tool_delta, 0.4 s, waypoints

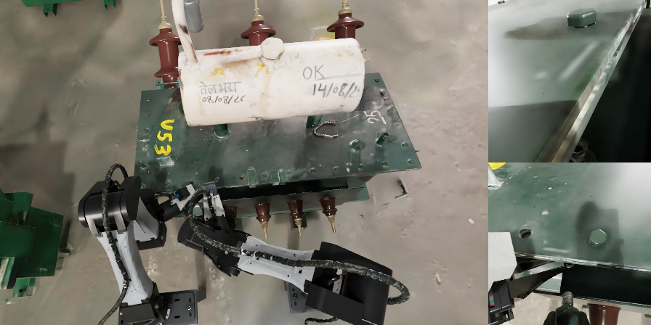R -103 768 193, -24 62 75, 97 10 22, 15. L -148 871 258, 82 21 54, 53 11 -84, 17. Camera 803, -1 92 38, 100 1 0

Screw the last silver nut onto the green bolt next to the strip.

R497502509499500501485 L500500500500500499501
